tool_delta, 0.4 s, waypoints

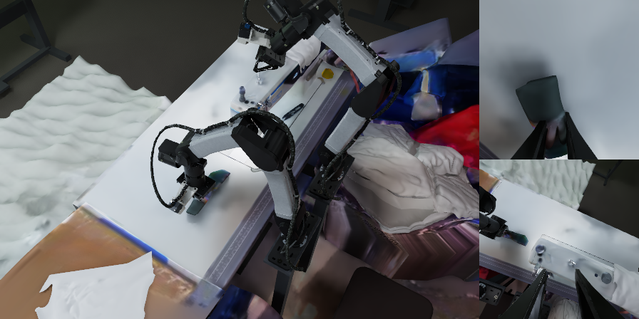R 54 762 936, -54 82 19, 15 -13 98, 42. L -129 1082 687, 0 100 -1, -82 0 57, 25. Camera 1097, 0 79 61, 100 0 0

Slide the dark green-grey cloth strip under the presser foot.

R500500500500500500499 L400494500500499497475
